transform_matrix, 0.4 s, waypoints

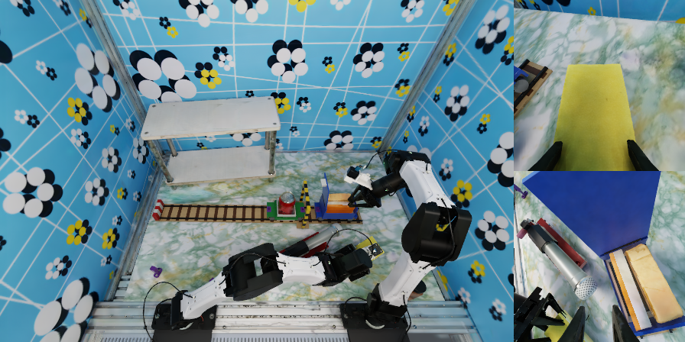R 328 -271 178, 0 64 -76, 90 -33 -29, 29. L 177 -295 52, 46 -68 -57, -88 -44 -17, 55. Camera -115 62 894, 64 1 -77, 0 -100 -1
right matrix: 0.440 0.898 -0.003 0.328 0.687 -0.335 0.645 -0.271 0.578 -0.286 -0.764 0.178; gripper: 0.029
left matrix: 0.135 -0.880 0.456 0.177 -0.583 -0.443 -0.681 -0.295 0.801 -0.174 -0.573 0.052; gripper: 0.055

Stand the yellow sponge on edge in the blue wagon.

right matrix: 0.880 0.466 0.090 0.272 0.288 -0.675 0.680 -0.217 0.377 -0.573 -0.728 0.265; gripper: 0.033
left matrix: -0.254 -0.708 0.659 0.194 -0.866 -0.138 -0.481 -0.191 0.431 -0.693 -0.578 0.132; gripper: 0.044
